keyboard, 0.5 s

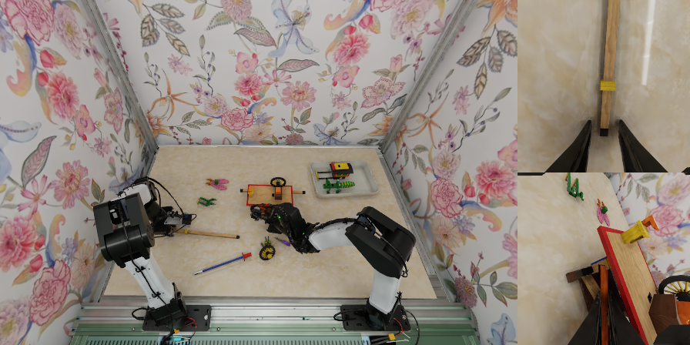R 38 814 487, -47 48 74, 34 -67 66, 8. L -328 862 428, 21 98 -1, -3 0 -100, 35. Camera 876, 0 77 64, 100 -1 0

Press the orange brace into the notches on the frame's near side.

R> d1 w3 x8 L> x1
